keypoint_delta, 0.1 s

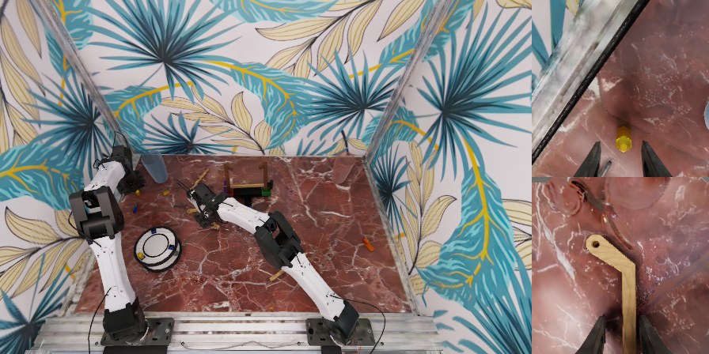R -225 895 506, -36 88 31, 65 0 76, 33. L -540 872 624, -21 94 25, 80 2 60, 36. Camera 911, 2 78 63, 100 -2 0

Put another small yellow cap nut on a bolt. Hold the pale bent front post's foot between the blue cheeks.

R501500502499500499505500505 L497513502512501502503503499
